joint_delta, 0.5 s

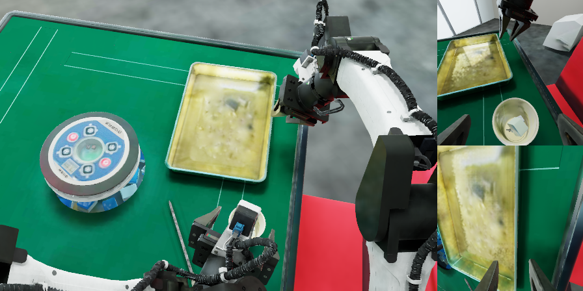R joints 15 134 118 -60 -22 15, 478 -36 85, 12 43 -90, 8 -90 -42, 33. L joints -73 80 22 20 -56 -31, 217 -1 110, 92 -17 -34, -20 -98 -5, 93. Camera -4 -3 720, 51 11 -85, 22 -98 1

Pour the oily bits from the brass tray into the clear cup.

done
